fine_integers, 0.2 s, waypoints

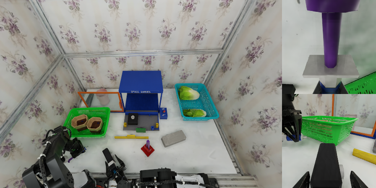R 119 199 53, 81 58 -1, 58 -81 2, 61. L 180 395 49, 11 -13 -98, 75 66 0, 22. Camera -60 -4 860, 66 2 -75, 0 -100 -3
11895,19856,5304,-18767,-6262,-18750,6071,17998,39523,4865,12231,27183,-1143,2183

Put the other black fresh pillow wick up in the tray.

11805,20317,5306,-18646,-6365,-18747,6026,17995,39521,4857,12240,27181,-1147,1448
